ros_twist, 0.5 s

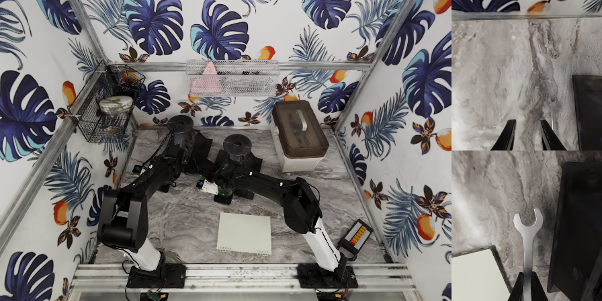R 280 63 67, 16 0 -99, 95 -27 15, 8. L 330 350 102, 24 54 -80, 97 -17 18, 24. Camera -131 64 893, 63 0 -78, 0 -100 1

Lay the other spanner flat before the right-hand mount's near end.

right_twist: {linear: {x: -0.004, y: -0.006, z: -0.051}, angular: {x: -0.02, y: 0.02, z: 0.00}}
right_gripper: {position: 0.000}
left_twist: {linear: {x: 0.000, y: -0.001, z: 0.000}, angular: {x: -0.01, y: 0.00, z: 0.00}}
left_gripper: {position: 0.024}
